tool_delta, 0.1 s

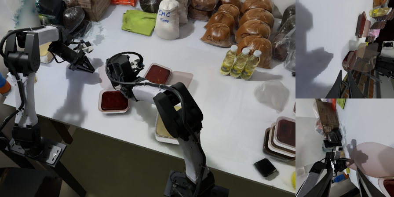R -153 815 690, -46 41 78, 19 91 -37, 50. L -251 885 724, 79 55 -27, 53 -83 -15, 11. Camera 959, 0 84 54, 100 -1 0

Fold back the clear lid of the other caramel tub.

R510525522496501498501 L496510464503510493517
